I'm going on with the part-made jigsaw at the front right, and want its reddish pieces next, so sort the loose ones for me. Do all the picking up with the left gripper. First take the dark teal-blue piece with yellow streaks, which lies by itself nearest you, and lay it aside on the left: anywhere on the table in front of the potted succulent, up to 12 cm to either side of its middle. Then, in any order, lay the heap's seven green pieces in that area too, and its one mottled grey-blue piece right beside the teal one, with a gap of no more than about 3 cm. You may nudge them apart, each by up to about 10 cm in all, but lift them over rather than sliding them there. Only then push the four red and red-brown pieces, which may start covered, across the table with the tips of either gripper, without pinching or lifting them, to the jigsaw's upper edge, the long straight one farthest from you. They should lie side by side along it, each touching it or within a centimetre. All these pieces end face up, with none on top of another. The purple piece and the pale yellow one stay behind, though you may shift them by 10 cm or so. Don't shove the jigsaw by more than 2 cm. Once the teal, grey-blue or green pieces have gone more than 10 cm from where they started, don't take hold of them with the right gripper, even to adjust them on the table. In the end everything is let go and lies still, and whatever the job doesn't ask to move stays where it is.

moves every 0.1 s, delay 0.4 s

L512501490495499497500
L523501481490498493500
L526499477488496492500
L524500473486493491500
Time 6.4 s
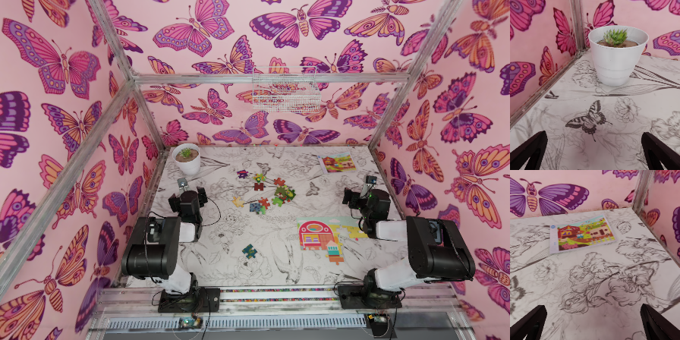C550 R611697387511542590599502487092 L429694384461533586591502541093

L522507469482491490500
L519511468481491492500
L519510465480491492479
L519510462480490492479
L517507464482490493488
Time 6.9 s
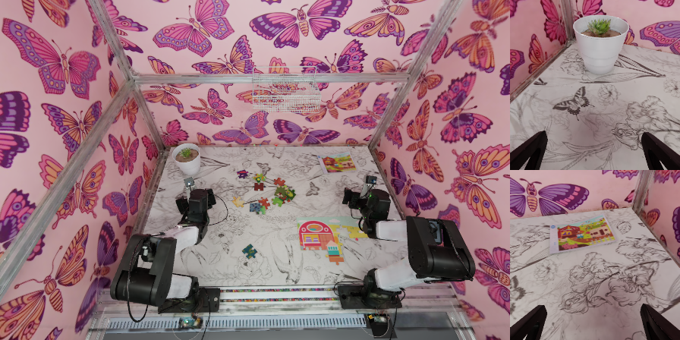C550 R611697387511542590599502487092 L441692379466543583592498538093

L518505463482490492500
L518504462481489492500
L516503465483490493500
L519504463482491493500
L520508460480491493500
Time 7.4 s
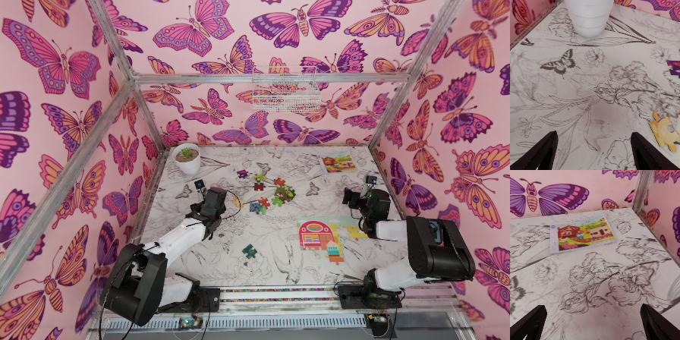C550 R611697387511542590599502487092 L454694369471564571591495542072

L519507463481492494500
L521505463481492493500
L521504461480491492500
L519503464482492493500
L521503463481492493500
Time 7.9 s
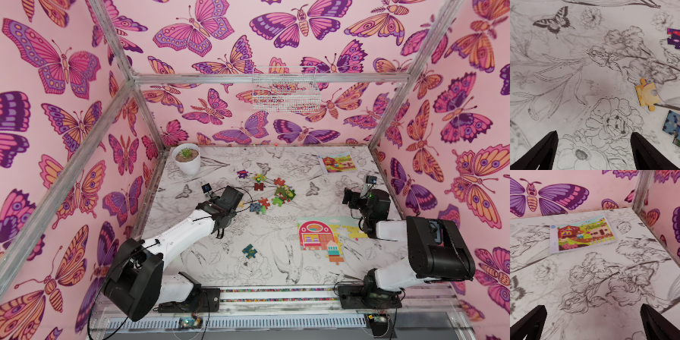C550 R611697387511542590599502487092 L466694359475579556587493548072

L523503461480492493500
L521502464482493494500
L522503463481493494500
L522505462480493493500
L521505465481493494500
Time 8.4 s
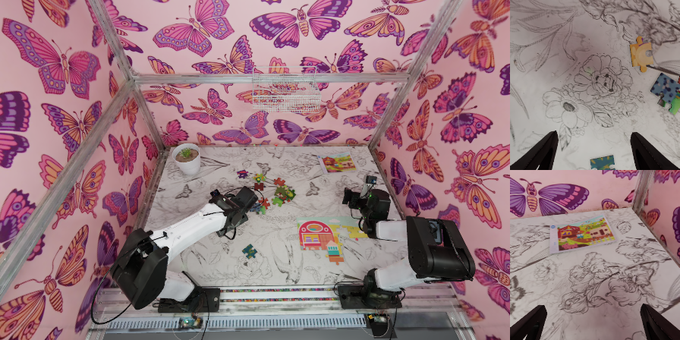C550 R611697387511542590599502487092 L478695349484591539584492554072

L520513466482494494500
L518520468484494495500
L517523471485494496500
L511526476488495497500
L506526482490496499500
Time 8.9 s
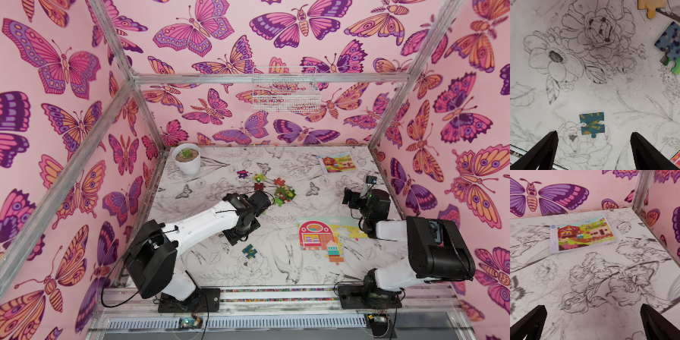C550 R611697387511542590599502487092 L489697339493598521580493559072

L502523486493497500500
L502520489494497500500
L500514491496498501500
L497512492496498502500
L495512493497499502500
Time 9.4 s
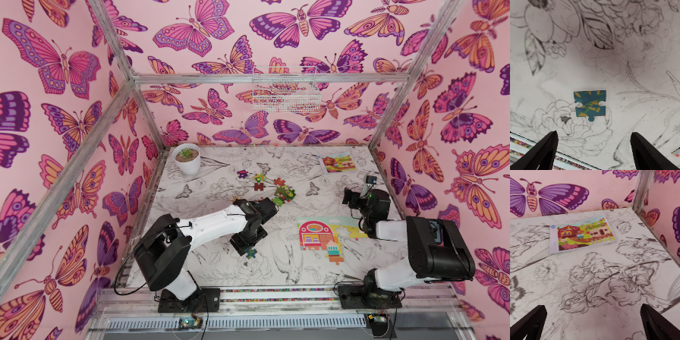C550 R611697387511542590599502487092 L497706330501600506577496563072

L493513492496499503500
L493513492496499504500
L494513493497499504500
L493512493497499504500
L492509493497499504500
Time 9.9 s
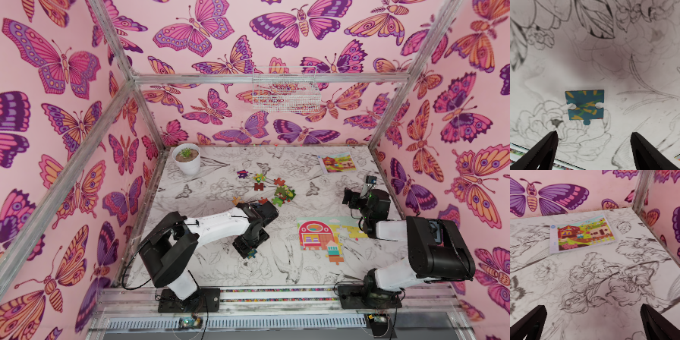C550 R611697387511542590599502487092 L499710329504600504576495564072

L492506493497499504500
L491504493497499504500
L490504492497499504500
L490504492497499504500
L490504492497499504500
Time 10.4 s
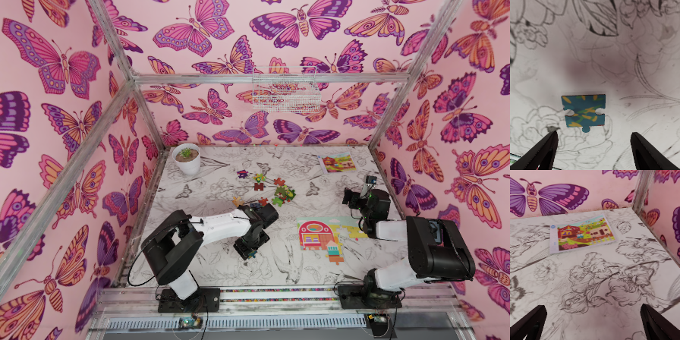C550 R611697387511542590599502487092 L500713329504600503576495564072

L491503493497499504500
L491503493497499504500
L490503493497499504500
L490503493497499504500
L490503492497499504500
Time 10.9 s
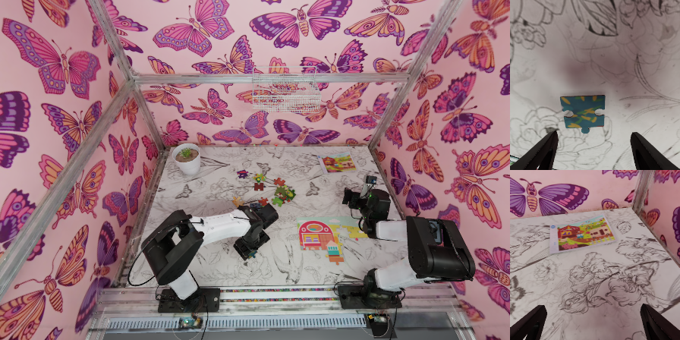C550 R611697387511542590599502487092 L500714329504600504576494564072

L490503492496499505500
L490503492497499505500
L490506492496499505500
L491509491496499505500
L491511491496499506500
L491513490496499506500
L491513490496499506500
L490511491496499506500
L490508492496499505500
L490505493497499505500
L490504493497499504500
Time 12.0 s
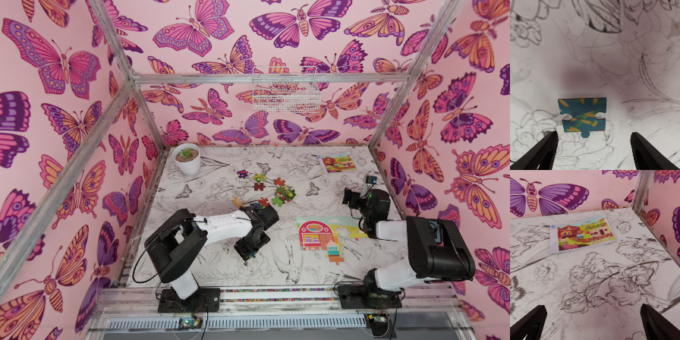C550 R611697387511542590599502487092 L500716328503600502576496564072

L489504492497499505500
L489504492497499505500
L489503492497499505500
L489503492497499505500
L489503492497499505500
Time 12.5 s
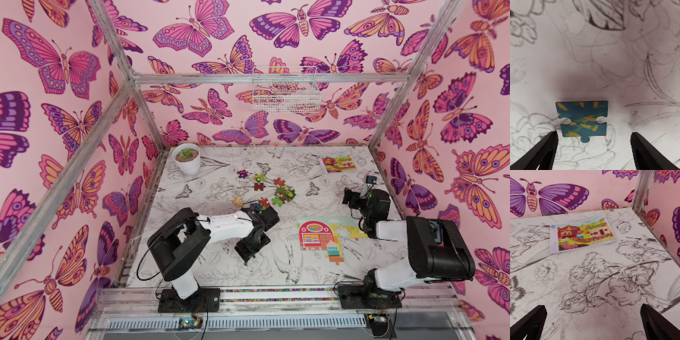C550 R611697387511542590599502487092 L500717328503600502576496564072

L489503492497499505500
L489503492497499505500
L490503493497499505500
L491502494497499504500
L493502496498499503500
L495501497
L495501498
L496501498
L496501498
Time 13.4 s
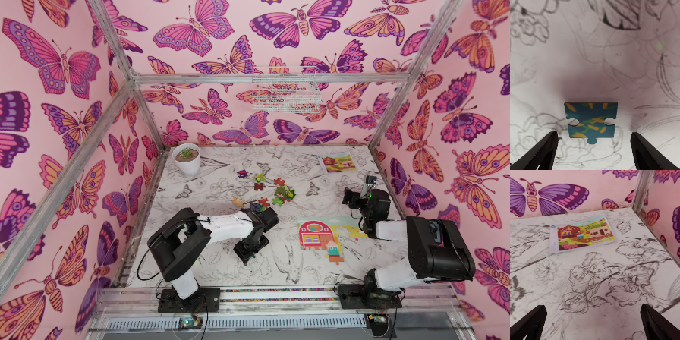C550 R611697387511542590599502487092 L499718327501600500576499565072

L496501498
L496501498
L496501498
L496501498
L497501499
L498501499
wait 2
L499503501
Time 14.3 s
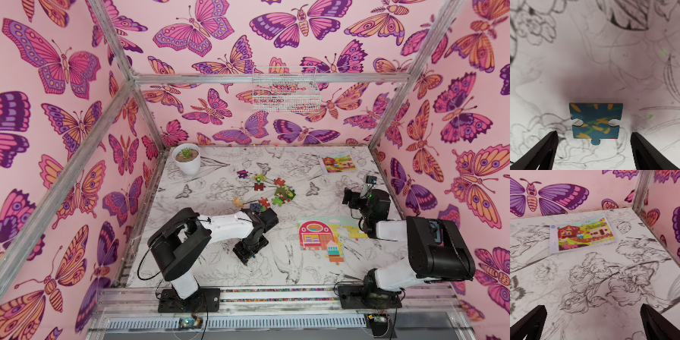C550 R611697387511542590599502487092 L498718326500600499576501566072

L499506501
L500508501501501500500
L502509502
L503508504502501498500
L503508504
L503507504
L504507504
L503507504
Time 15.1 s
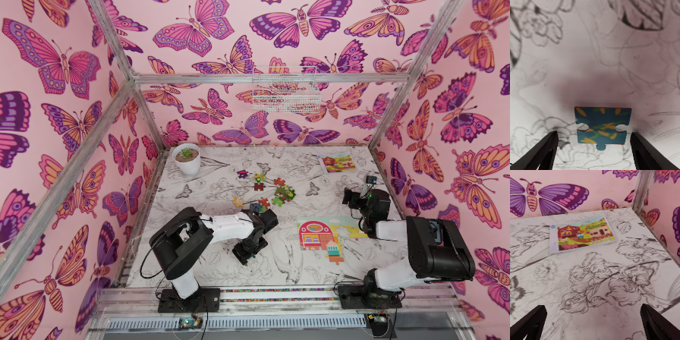C550 R611697387511542590599502487092 L497719326498600498575503566072

L504507504
L504508503
L504507503
L503507504
L503507504
L503507504
L504508503
L504507503
L504507503
L503509504
L503511504
L503511504502501499495
L503511503502501499495
L502511502501501499494
L501511503501501499494
L501510502501501500494
L500510501501501500494
L500510500500501500494
L498510500500501501494
L499510500500501501494
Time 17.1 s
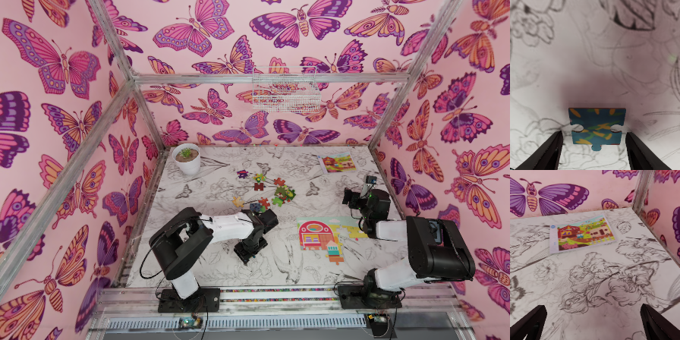C550 R611697387511542590599502487092 L498720326500600500575501566062

L499510500500501501494
L499510500500501501494
L498510500500501501494
L498510500500501501494
L498510500500501501494
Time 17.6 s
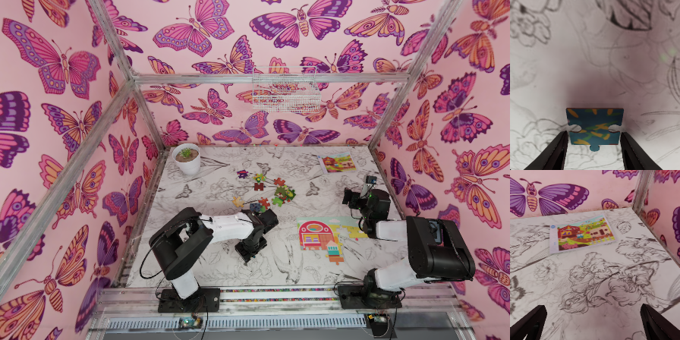C550 R611697387511542590599502487092 L498720327500600500575500566052

L498510500500501501494
L498510500500501501495
L498510500500501501495
L502499503503501497507
L506489506506501493500
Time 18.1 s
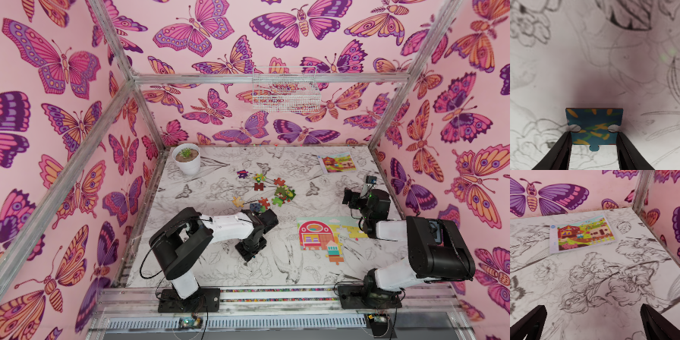C550 R611697387511542590599502487092 L498720327500600500575500566045

L510479509509501490500
L514469512511501487500
L504455513510503489500
L490446512507505493500
L474456510504508497500
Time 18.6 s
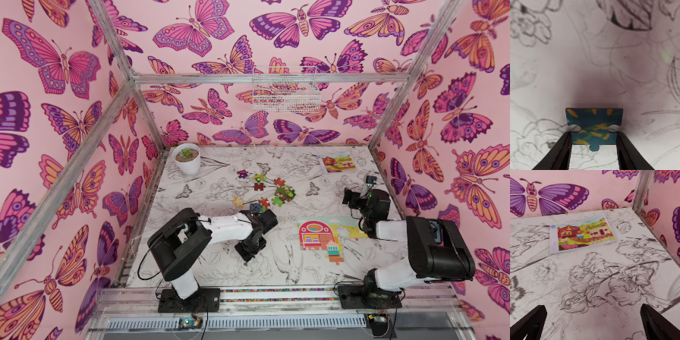C550 R611697387511542590599502487092 L498719327502600501575498566044

L464469510502511500500
L457483505500513502500
L469491501499513502500
L468495499499514501500
L467496501500515500500
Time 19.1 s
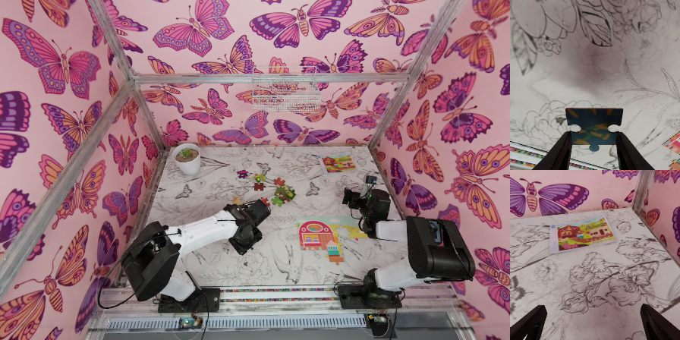C550 R611697387511542590599502487092 L495705330511599510576485564044

L459495504501515500500
L471494503502514499500
L472495503502515499500
L469496504502516500500
L460496506502515500500
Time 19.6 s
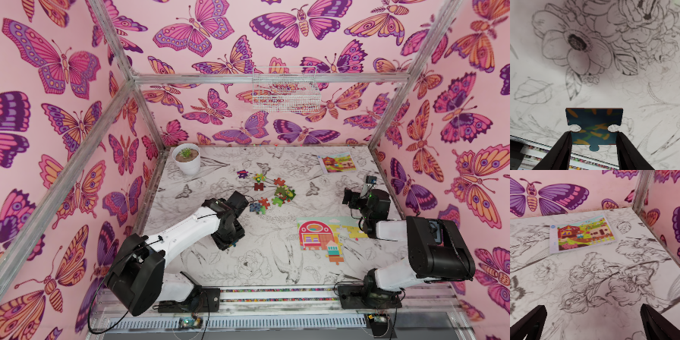C550 R611697387511542590599502487092 L479703332508600506581490557044

L471495505503514500500
L472496504503516500500
L469496505503517500500
L459496507502516500500
L470496506503515500500
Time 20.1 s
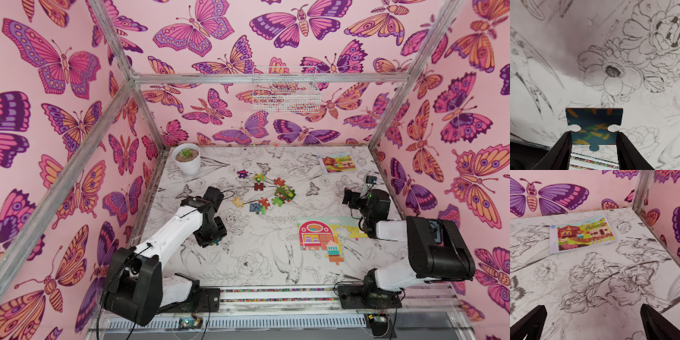C550 R611697387511542590599502487092 L464702333506600504586492550044

L471495507503517500500
L468495509503517501500
L459495511503516501500
L469493513505515501500
L468492514506516502500
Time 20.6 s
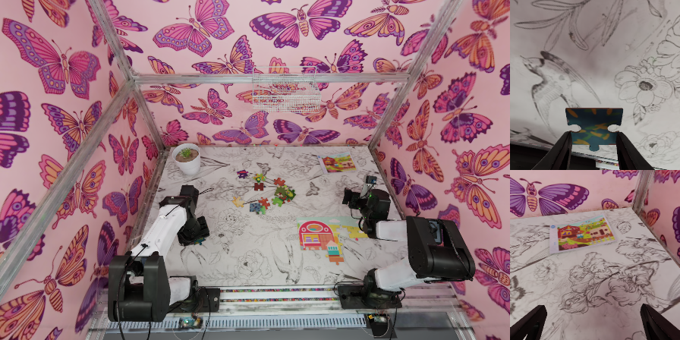C550 R611697387511542590599502487092 L450703333506600502592494540044

L464492515506517503500
L454493516505516503500
L464493515505514503500
L464496515505515504500
L461499515506516504500
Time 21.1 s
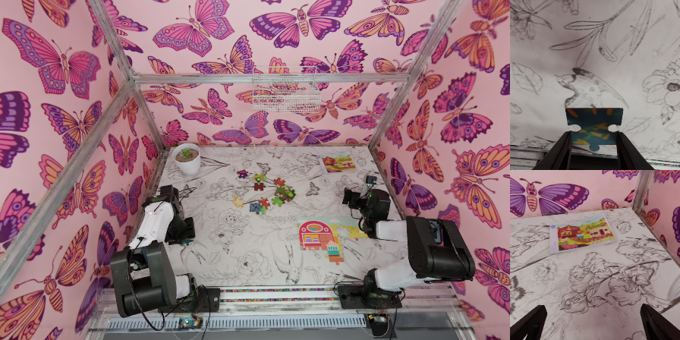C550 R611697387511542590599502487092 L437703334506600500596494529044

L453501517506515505500
L454509518506514505500
L460513519507514505500
L466515518507512505500
L475508517508509505500
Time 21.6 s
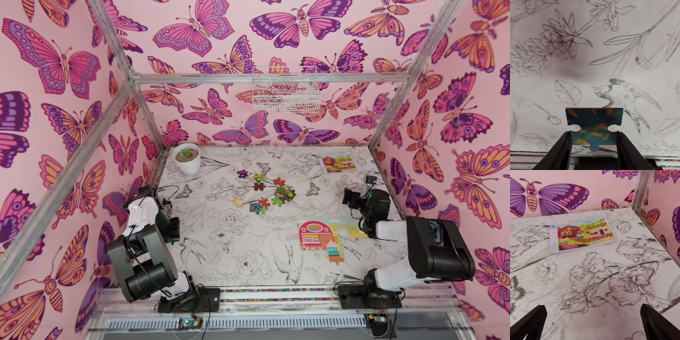C550 R611697387511542590599502487092 L425704335506600498598495519045

L480507516507507505500
L484508514507506505500
L485511511505504504500
L486511509505503503500
L487509509505503503500
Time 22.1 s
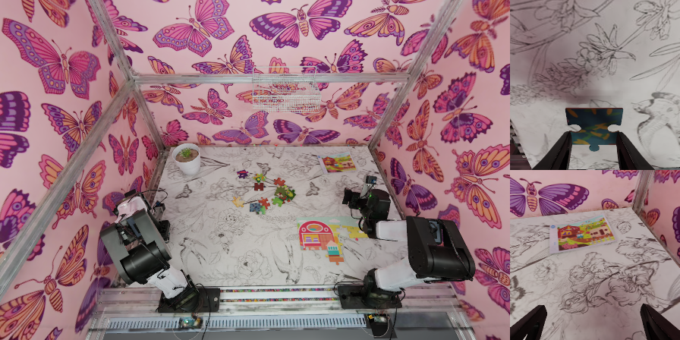C550 R611697387511542590599502487092 L412711336504600497600496508045

L489508509505503503500
L491508509505502503500
L491508508504502502500
L491507508504502502500
L491505508504502502514
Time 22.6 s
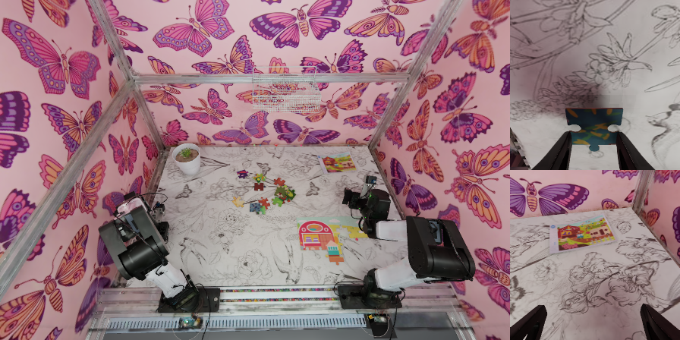C550 R611697387511542590599502487092 L410715337503600498600498504045

L493502507504501503514
L493500507504501503509
L493499507504501502500
L493498507504501502500
L494498507504501502500
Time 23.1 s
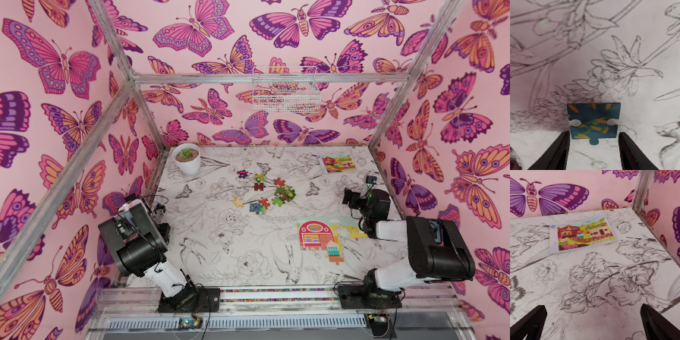C550 R611697387511542590599502487092 L409718338502600499600498503053

L493498507504501502500
L494498507504501502500
L493498507504501502500
L493498508504501502500
L493498508504501502500
L494498507504501502500
L494498507504501502500
L493498508504501502500
L493498507504501502500
L493498507504501502500
L494498507504501502500
L494498508504501502500
L493498508504501502500
L491488511508501505500
L489478514512501508500
L486468517516501510500
L485461519518501512500
L500465521513507509500
L516471522508514506500
L518479519505514503500
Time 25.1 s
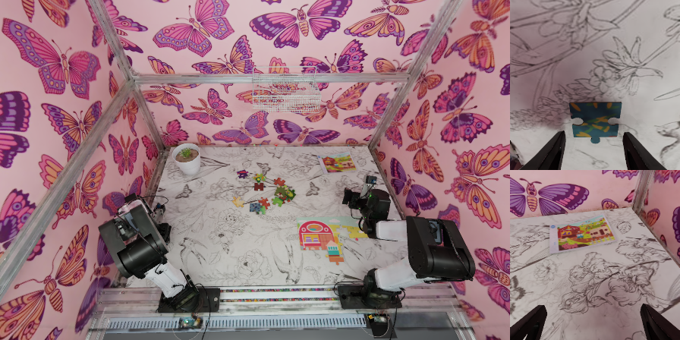C550 R611697387511542590599502487092 L408716338500600501600500503057

L523483520504516503500
L525485522504517503500
L523486522504516503500
L527486524505518503508
L528486525505519503508
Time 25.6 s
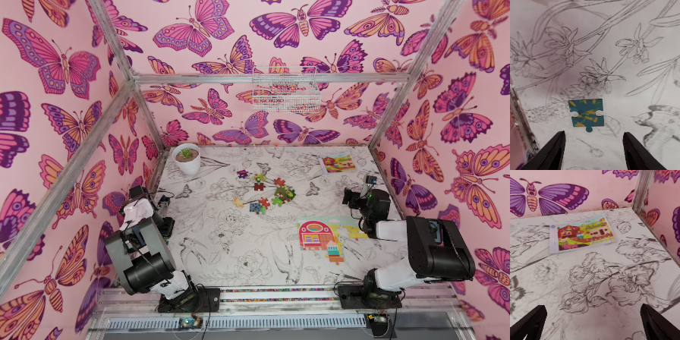C550 R611697387511542590599502487092 L413708343494599510600506493057

L524487523505517503505
L528487525505518502500
L530489525504518502500
L526490524504516501500
L530493524503518501500
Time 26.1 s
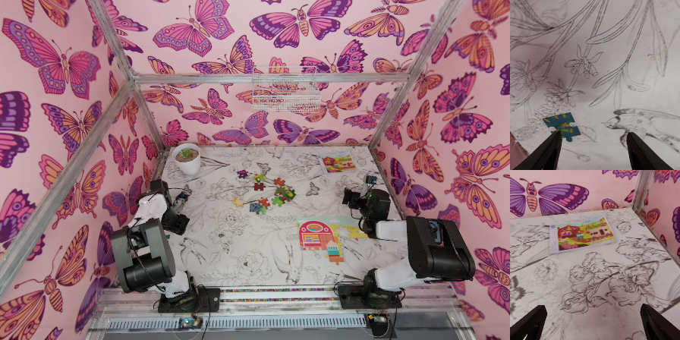C550 R611697387511542590599502487092 L426707347496600508595506471065

L532493524502519501500
L528492523503516500500
L532492524503518500500
L534492524503519500500
L530492523503517500500
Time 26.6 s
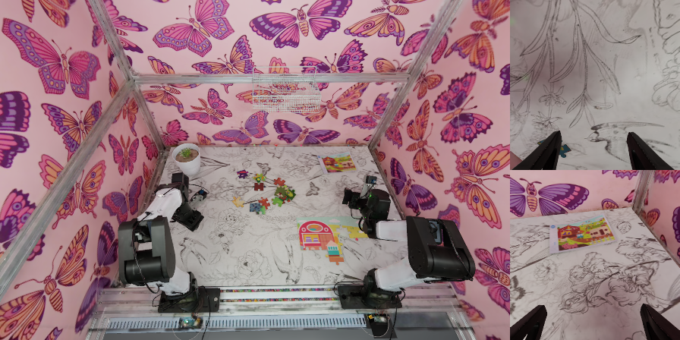C550 R611697387511542590599502487092 L439706352497600507586507450065

L534493523502518499500
L535493523502519499500
L531493522502517499500
L535493522502519499500
L537493522501520499500
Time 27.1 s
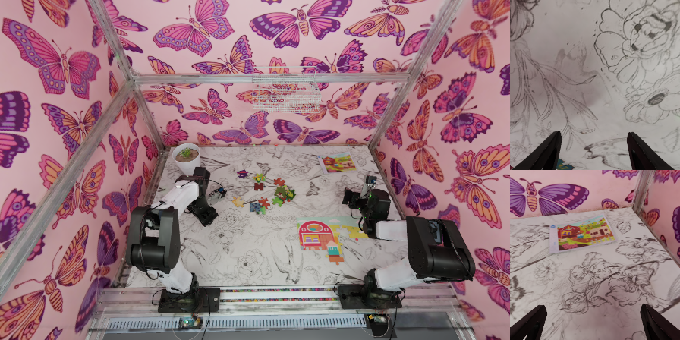C550 R611697387511542590599502487092 L452706358497600506572506431065

L532493521502518498500
L536494520501519498500
L538494519501520498500
L534494519501518498500
L538495519501519498500
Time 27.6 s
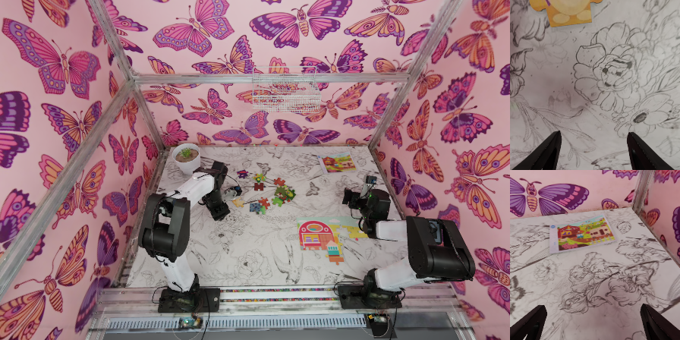C550 R611697387511542590599502487092 L465706364498600504555504417065

L539494518499520498500
L535494518500518498500
L537496517499520497500
L537497514499520498500
L535497515499519497500
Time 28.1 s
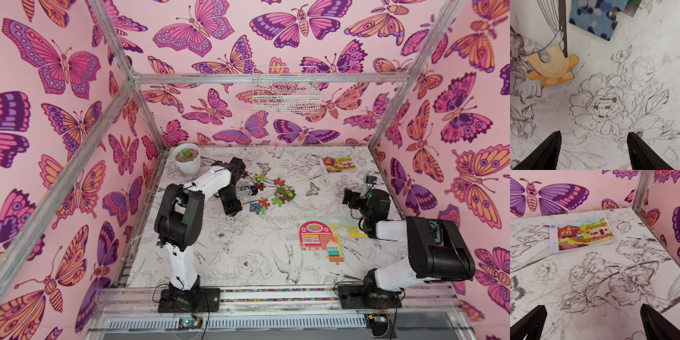C550 R611697387511542590599502487092 L478706370498600502535503407065

L530504511499516497500
L523508508499513497500
L519510507499511497500
L518509508500509497500
L516504509501507496500
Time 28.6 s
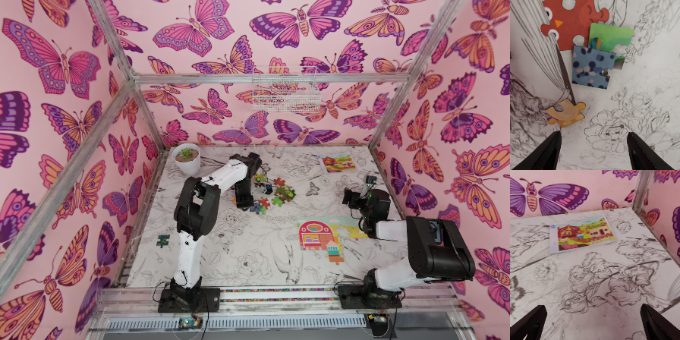C550 R611697387511542590599502487092 L492707375497600501514501401065

L515502509502506495500
L513502509502505495500
L512504509502504495500
L512506509503503495500
L513507510503503495500
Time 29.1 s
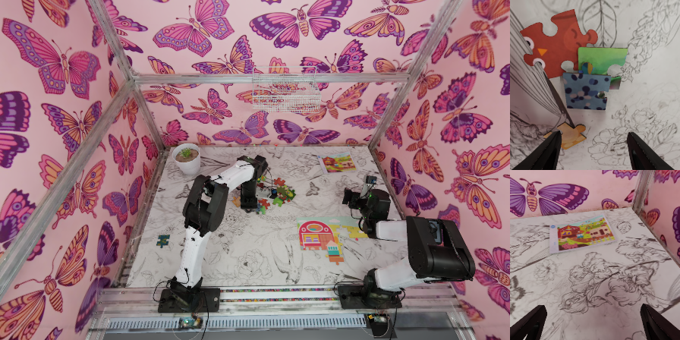C550 R611697387511542590599502487092 L495712376496600497505497400065

L512506509503503495500
L511506506502503496500
L510504505502503496500
L509502504501503496500
L509502504501503496500
